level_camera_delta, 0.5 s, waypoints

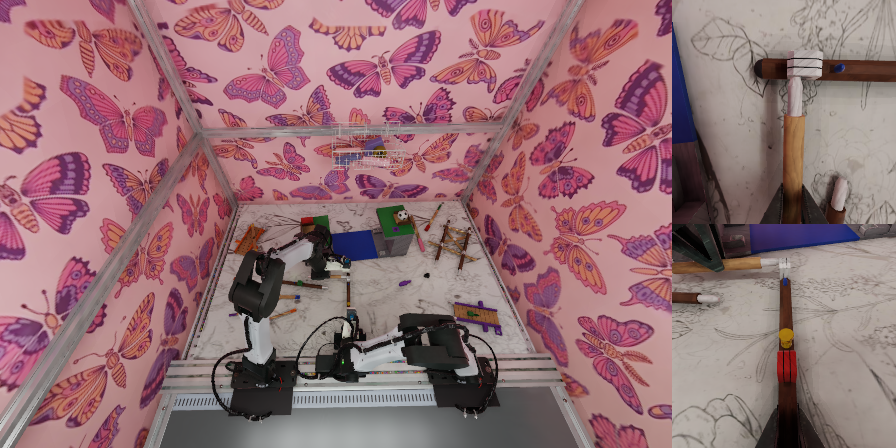R 34 868 272, 1 50 87, 100 4 -3, 12. L -43 853 443, 29 96 1, -2 2 -100, 11. Camera 886, -1 77 64, 100 1 0

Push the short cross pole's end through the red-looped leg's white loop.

R500500500500500501488 L507504496498500501489
